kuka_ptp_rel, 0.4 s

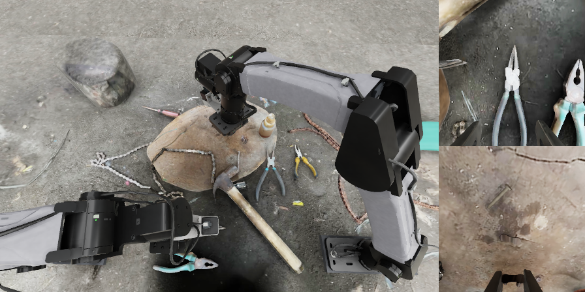R joints 46 135 114 -68 1 4, 319 -34 284, 1 1 -100, 67 -74 0, 21. L joints -80 83 42 -24 3 8, 52 65 295, 4 -40 -91, -100 -4 -3, 55. Camera 37 -12 808, 40 1 -92, 3 -100 0

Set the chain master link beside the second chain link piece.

R: PTP_REL {A1 -0.06, A2 1.26, A3 1.65, A4 -0.52, A5 0.08, A6 7.77}
R: GRIP(17.1)
L: GRIP(54.5)
